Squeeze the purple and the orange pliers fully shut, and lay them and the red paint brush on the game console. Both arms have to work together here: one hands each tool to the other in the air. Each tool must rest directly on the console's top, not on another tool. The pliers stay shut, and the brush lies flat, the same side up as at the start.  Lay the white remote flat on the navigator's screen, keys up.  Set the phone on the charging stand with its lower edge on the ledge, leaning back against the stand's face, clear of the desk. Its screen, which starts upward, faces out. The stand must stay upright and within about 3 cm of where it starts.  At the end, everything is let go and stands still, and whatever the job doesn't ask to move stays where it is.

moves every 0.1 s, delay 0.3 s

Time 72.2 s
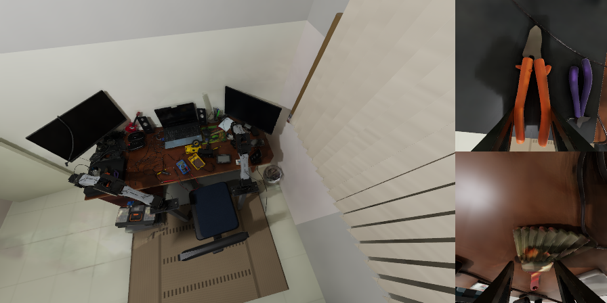C559 R525811444513599493563497578061 L263795357485590541595501532052

hold
hold
hold
R500500499499500500460 L501500500500499499514
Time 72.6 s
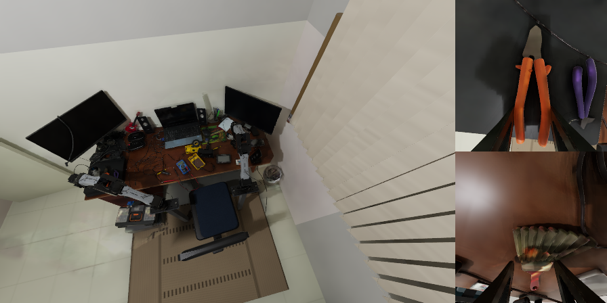C559 R525811444513599493563497578061 L262795357485590540595502531052

R500500499499500500460 L501500500500500499514
R500500501500500500460 L501500500500499499512
R500500501501500500460 L502503499
R500500501500500500460 L503504499
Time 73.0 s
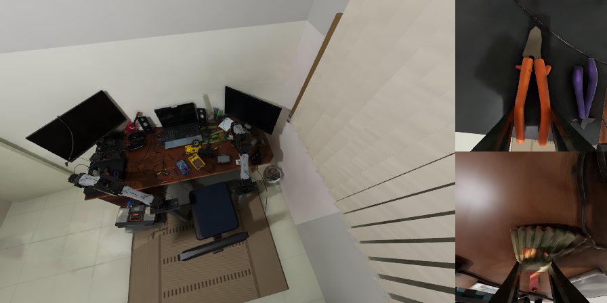C559 R525811444513599493563497578041 L262795357484590540595503531059

R500500499500500500460 L503504499
L503503499
L503503499
L502503500
L502503500
L502503500
L502503499
L502503499
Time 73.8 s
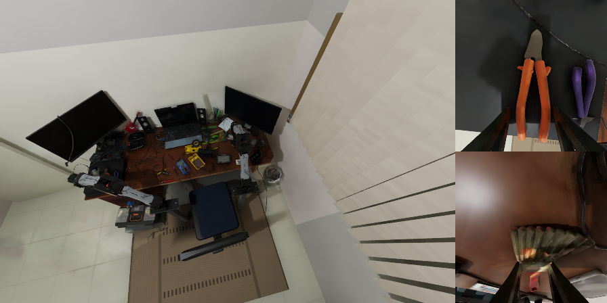C559 R525811444513599493563497578040 L262794357484590540595503531065

L502503499
L502503500
L501502500
hold
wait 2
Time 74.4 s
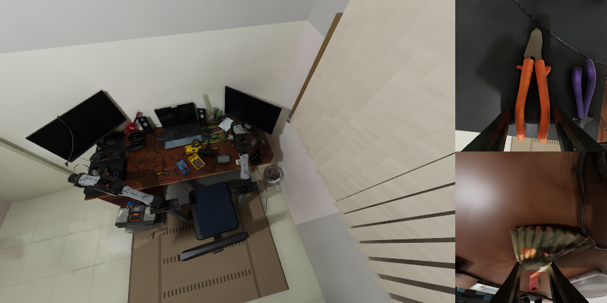C559 R525811444513599493563497577040 L262795357485590540595502532065

hold
R501497499501500502490 L500494500500501501500
R501493499503500505490 L500487500501501503500
R498486500507500509490 L499473501502501507500
R496480502509500512490 L499459501502500510500
R485478510507499511490 L506446503502501513500
R474480518505498508490 L512436505503501515500
R472473523504498506490 L523442508502502514500
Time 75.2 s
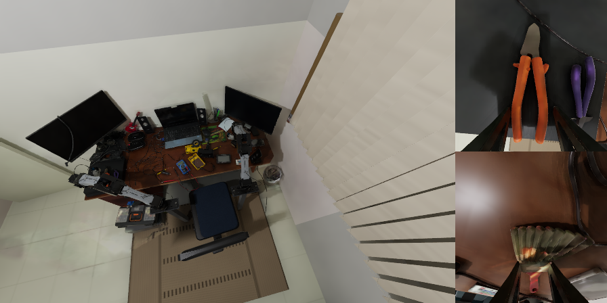C559 R525810444510599497565496576040 L264796357487591540595500532065

R472468524504498504490 L531455511500502512500
R475467516502499503490 L537467512499503510494
R479466511501501503490 L538472510499502509494
R475468507503504503490 L537472508499502510494
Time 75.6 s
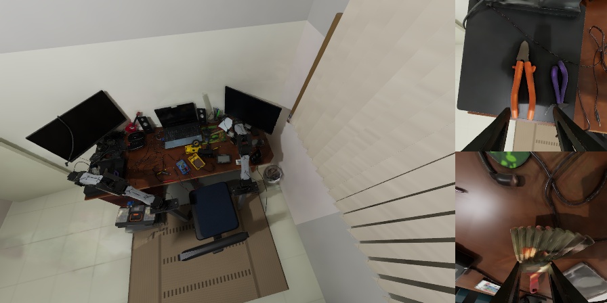C559 R522803449504600502565496576040 L269783358479589542595508531065

R470471505505506503490 L536471507500502511500
R463475499505509504490 L536470508500502512500
R460473497507511504490 L536472508501503512500
R459470496509514505490 L536473508502503513494
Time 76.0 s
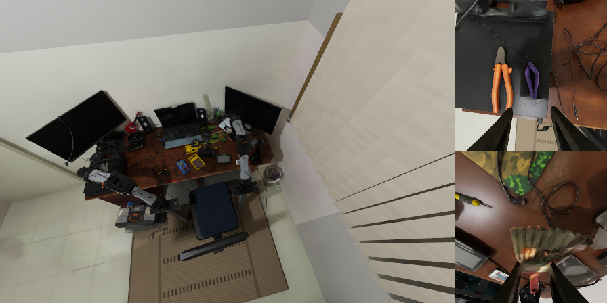C559 R517794451504600503566495575040 L284780362477588541596512526058

R459466494510515506490 L537474508502503513494
R460467492510515506490 L537475508503504513495
R462472490508515506490 L537475509504504514500
R463475489507516506490 L536476509505505514500
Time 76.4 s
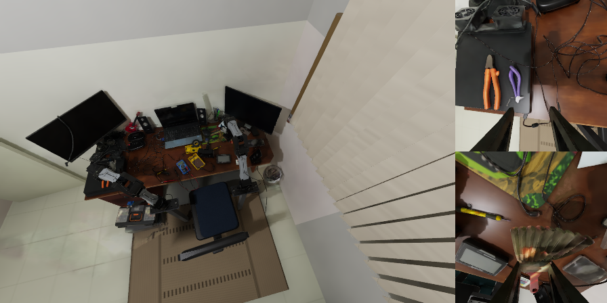C559 R506791449503600505573494568040 L297775365472586544596520522053

R463476489507516507490 L537477509505505514500
R463475489507516508490 L536478508506506514500
R463474489507516508490 L537480508506506514500
R464475489506516509490 L537482508507506513495
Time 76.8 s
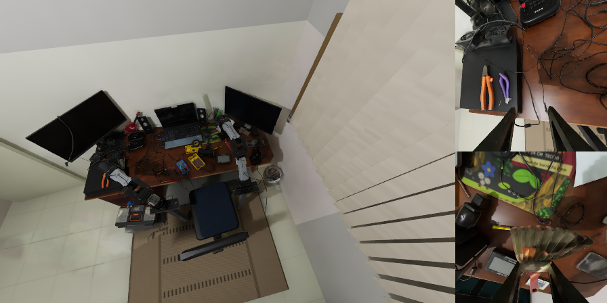C559 R493785446499599513582493557040 L312770369467580549594530515050

R464476489506516509490 L537483508508507513495
R464477489506517510490 L537484507509507512500
R463476489506517510490 L537484506510508512500
R464477488505517510490 L537485506511508511500
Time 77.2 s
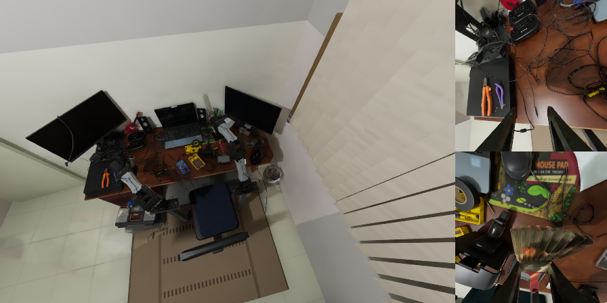C559 R481781443495598518590497544040 L326767373463573558591540508047

R464478489504516510490 L537487506512509511500
R463477490504516511490 L538488506512510510500
R462475492505516512490 L538489506512510509500
R458474492505517514490 L538489506512510507500
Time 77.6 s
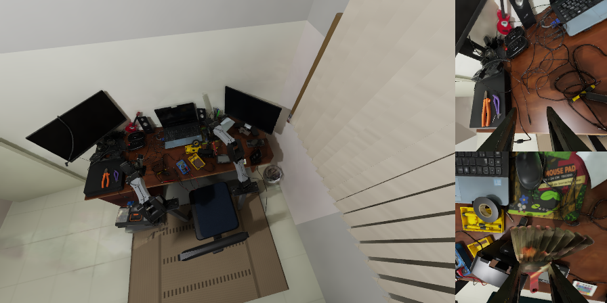C559 R469779439490597522595503530040 L341764377465563569587549500046

R457473492504517514490 L537490506512510506500
R457474493503517515490 L536491506511511505500
R456476494503517515490 L536491506511511504500
R458483493501516513490 L537491507510512503500
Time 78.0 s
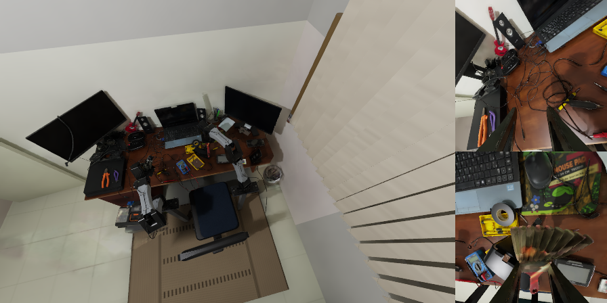C559 R459778434485596524598511516040 L356763380473552581583556492046

R458487492500516513490 L537491507510512501500
R458491493499516512490 L537492507508512500500
R459493493498516512490 L537491507507511500500
R458492493498517513490 L537490508506511500500
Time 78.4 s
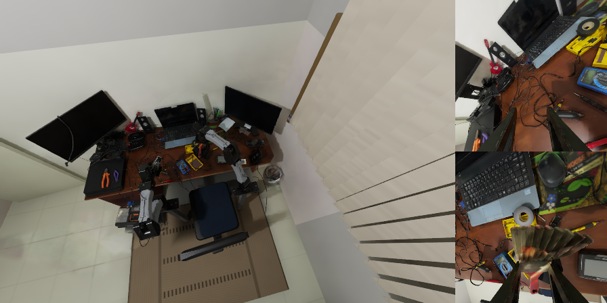C559 R446773430476593528597524501040 L371762383488542590579559483046

R458492493498517513490 L536492508505511499500
R458492493497517513490 L533496511503509499500
R461492494497515513490 L530497512502508499500
R470492496498512510490 L520496509502504499500
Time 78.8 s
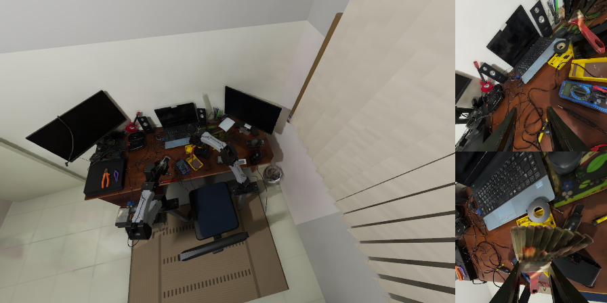C559 R433773426470591529593535486040 L386761386506537593575560471046

R475492497499510509490 L513495511503501499500
R476491498500509508490 L509492514504500500500
R477492498500508507490 L507493515504500500500
R479493498500506506490 L505493513504499500500
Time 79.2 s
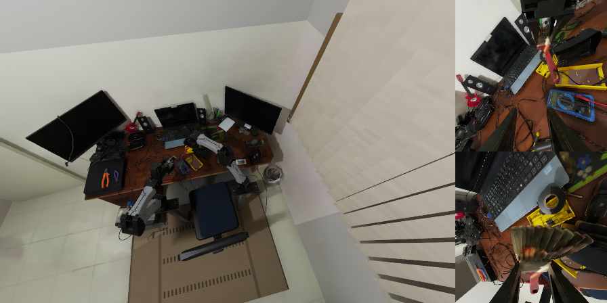C559 R423773424465589529586543472040 L397764389517539590572558461046

R482493499501505505490 L504489511505499500500
R484492500501504505490 L502487510505499499500
R484492499502504504490 L501488510505498499500
R484492499502503504490 L501487510505498499500
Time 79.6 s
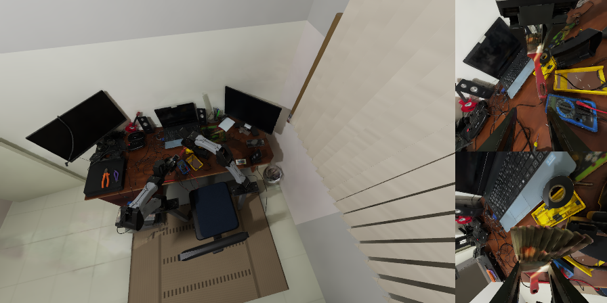C559 R419773422462588529581547464040 L400767393519540589571558459046

R484492499502503504490 L500486510505498500500
R486493499502502504490 L500486509505498500500
R488493501502501503490 L500483508506498500500
R491493501502501502490 L499481506506498499500
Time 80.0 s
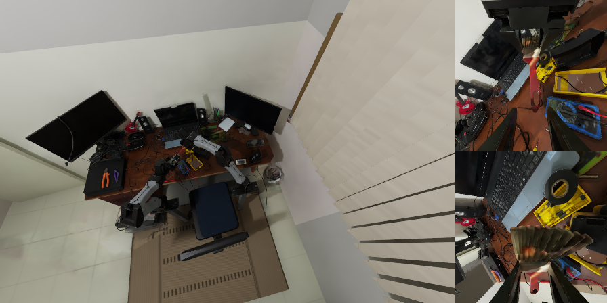C559 R416773422461587530578549461040 L401768396520541589570557458046

R491494500 L499480505506498499500
R492494500 L499480505506498499500
R492494500 L498480505506498499500
R495495499 L499480505506498500500
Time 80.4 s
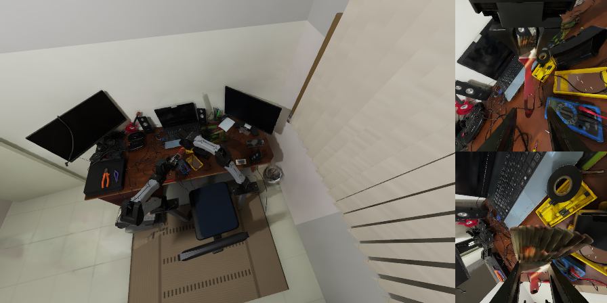C559 R415773422460586530576550459040 L402769397519542589570557458046

R498497499 L499480505506499500500
L499482504506499499500
L499488502504499500500
L499495501
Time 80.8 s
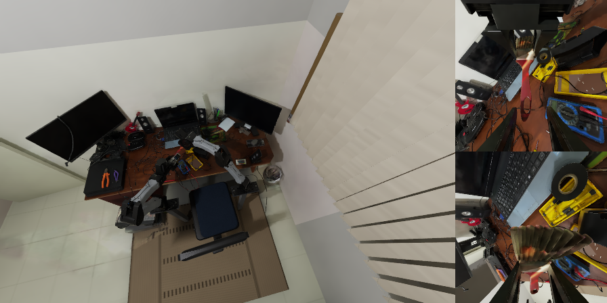C559 R413771422458585531576552460040 L401768397519540590571558459046

L500498500
hold
hold
hold
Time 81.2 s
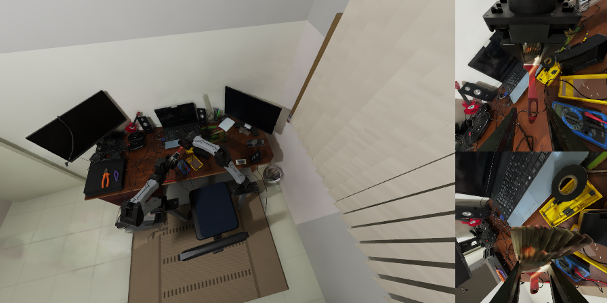C559 R413771422459585532576552460040 L401764398518536591571559462046

hold
L501502504
L502504508
L504507514499501500500
L504511515
L504511514498501501500
L503509512
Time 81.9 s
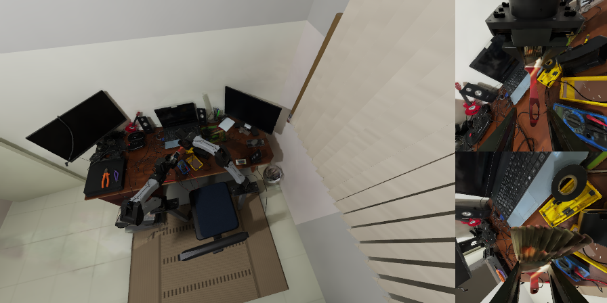C559 R413771422459585532576552460040 L402764399518535592571560463046

L502507510
L502507509
L502507508
L502507508
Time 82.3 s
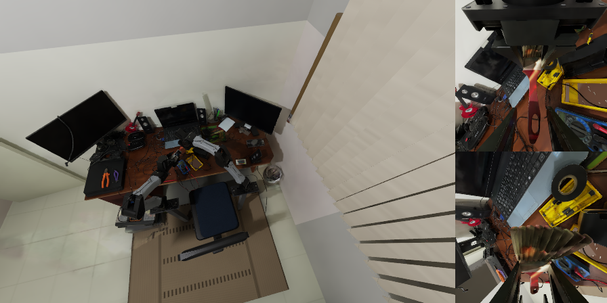C559 R413771422459585532576552460040 L403766404518536591571559463046

L502507508
L501506506
L501506503
L500505502
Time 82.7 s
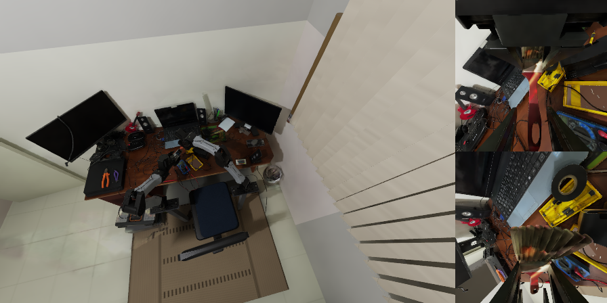C559 R413771422459585532576552460040 L403767406518536591571559463046

L500504502
L500504502
L500504501
L500503501
L500502500
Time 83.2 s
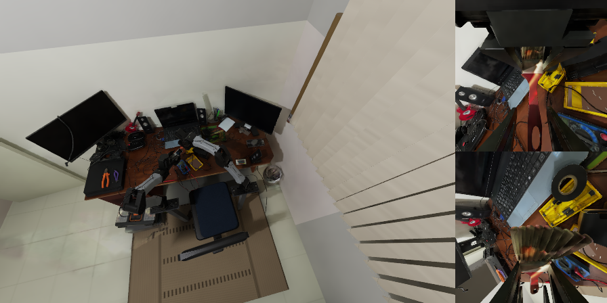C559 R413771422459585532576552460040 L403768407518537591571559462046

hold
hold
hold
L500501500499501500460
